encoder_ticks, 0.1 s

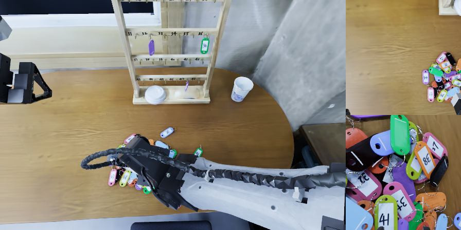R joints 58 96 45 -6 15 -26, 239 71 41, 50 33 -80, 86 -26 44, 33. L joints 13 76 98 -85 6 12, 269 273 310, 46 0 -89, 0 -100 0, 93. Camera 55 3 548, 56 -2 -83, -2 -100 1
2703,3135,2565,1983,2214,1751,33,2197,2916,3164,1081,2121,2181,93

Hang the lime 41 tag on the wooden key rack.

2703,3145,2549,2004,2224,1744,34,2197,2916,3164,1081,2121,2181,93
